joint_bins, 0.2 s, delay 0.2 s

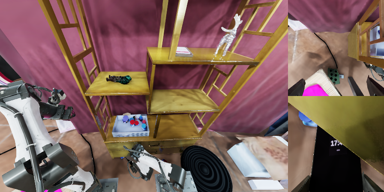R joints 54 195 67 82 14 8, 229 32 32, 58 42 -70, 63 -78 6, 75. L joints 41 90 112 -89 19 37, 275 389 697, 49 1 -87, 1 -100 0, 92. Camera -83 0 1107, 78 -8 -62, -8 -100 4

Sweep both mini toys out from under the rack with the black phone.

128 126 129 121 127 125 95 128 128 128 128 128 128 255
